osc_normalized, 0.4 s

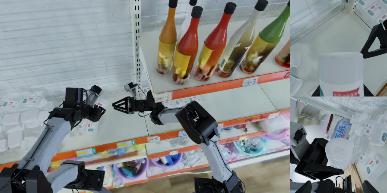R 307 181 153, -14 99 5, 33 9 -94, 73. L 288 256 147, 56 -30 -77, -42 -91 5, 47. Camera -112 27 885, 55 2 -83, 7 -100 2

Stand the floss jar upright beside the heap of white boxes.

[-0.003, 0.013, 0.001, 0.000, 0.000, 0.000, -0.53, -0.045, -0.015, 0.036, -0.012, -0.022, -0.018, 0.94]
